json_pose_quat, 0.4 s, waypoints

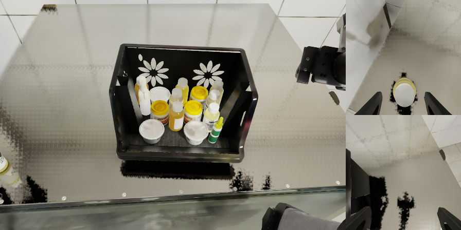R 274 -375 234, 62 -22 -75, -34 -94 -1, 91. L 251 357 95, 60 22 -77, 34 -94 0, 61. Camera -74 3 556, 63 -12 -76, -12 -99 5
{"right": {"position": [0.274, -0.375, 0.234], "rotation": [0.059, 0.921, -0.163, 0.349], "gripper": 0.091}, "left": {"position": [0.251, 0.357, 0.095], "rotation": [0.057, -0.927, -0.164, -0.332], "gripper": 0.061}}

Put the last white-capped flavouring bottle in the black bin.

{"right": {"position": [0.274, -0.376, 0.234], "rotation": [0.063, 0.920, -0.162, 0.352], "gripper": 0.092}, "left": {"position": [0.255, 0.359, 0.087], "rotation": [0.060, -0.926, -0.165, -0.335], "gripper": 0.060}}
